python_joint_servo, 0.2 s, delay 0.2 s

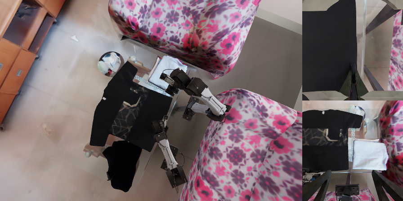R joints -14 76 97 -84 -5 -10, 272 -278 318, 46 -2 -89, -3 -100 0, 92. L joints -44 90 48 -37 16 43, 178 -3 48, -5 -33 -94, -100 -2 6, 9. Camera 307 -74 1174, 3 -7 -100, -91 -41 0
right.servo_j([-0.238, 1.335, 1.701, -1.462, -0.089, -0.180])
right.gripper.move(0.092)
left.servo_j([-0.763, 1.571, 0.844, -0.648, 0.273, 0.757])
left.gripper.move(0.009)

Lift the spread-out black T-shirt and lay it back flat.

left.servo_j([-0.703, 1.472, 1.222, -0.818, 0.129, 0.906])
left.gripper.move(0.000)
